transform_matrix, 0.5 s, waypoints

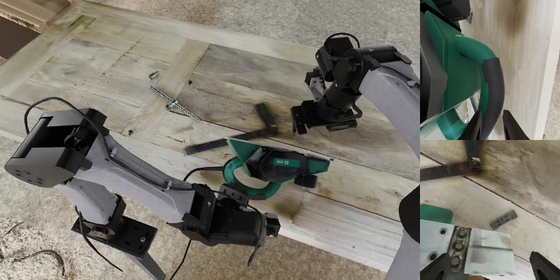R 363 -100 169, 18 10 -98, 47 -88 0, 92. L 169 24 73, 75 -17 -63, -64 1 -77, 27. Camera -118 -1 705, 55 20 -81, 34 -94 0
right matrix: 0.865 0.468 0.180 0.363 0.458 -0.884 0.095 -0.100 0.204 0.000 -0.979 0.169; gripper: 0.092
left matrix: -0.142 -0.641 0.755 0.169 -0.985 0.012 -0.174 0.024 0.102 -0.768 -0.632 0.073; gripper: 0.027

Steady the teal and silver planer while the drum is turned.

right matrix: 0.879 0.451 0.154 0.349 0.445 -0.892 0.073 -0.100 0.171 0.004 -0.985 0.159
left matrix: -0.162 -0.631 0.759 0.175 -0.980 0.009 -0.201 0.016 0.120 -0.776 -0.619 0.055; gripper: 0.026
